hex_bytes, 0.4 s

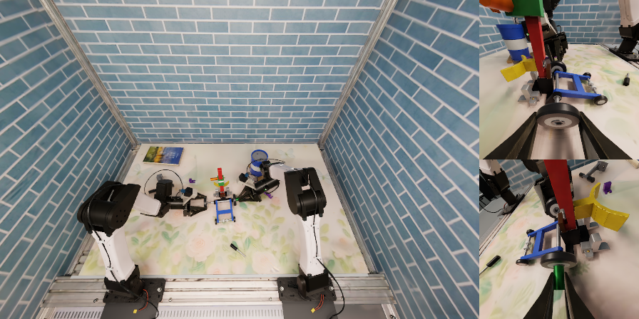R 12 769 400, -84 48 -27, -13 31 94, 15. L -155 764 374, 96 24 12, 12 -1 -99, 55. Camera 801, 1 77 64, 100 -1 0

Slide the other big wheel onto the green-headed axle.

800800800800800800DA780280180B800800800D65
